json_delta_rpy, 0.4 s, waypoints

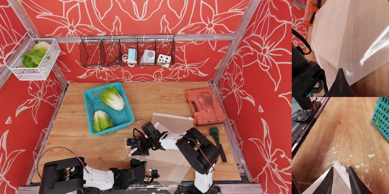R 209 34 24, -13 77 -63, 99 14 -4, 36. L 146 -31 17, 61 -49 -62, -74 -6 -67, 0. Camera -92 -48 913, 61 0 -79, -1 -100 -1

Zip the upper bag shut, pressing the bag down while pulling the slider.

{"right": {"position": {"x": 3.7, "y": 2.7, "z": -10.2}, "rotation": {"roll": 0.8, "pitch": -1.4, "yaw": 0.0}, "grip": 0.37}, "left": {"position": {"x": -1.9, "y": 5.6, "z": -7.7}, "rotation": {"roll": 1.9, "pitch": 0.8, "yaw": -0.4}}}
